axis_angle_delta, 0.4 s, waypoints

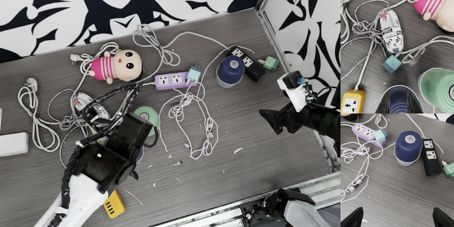R 282 -352 187, 66 26 -71, 38 -92 3, 90. L 320 114 159, 55 20 -81, 40 -91 4, 23. Camera 147 -4 772, 30 -9 -95, -26 -96 1

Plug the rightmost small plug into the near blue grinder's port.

right position: -0.8 1.0 -0.2; rotation: 0.47 0.50 0.73 3.5
left position: -2.8 -6.5 0.0; rotation: -0.19 0.90 0.38 9.9; gripper: 2.2
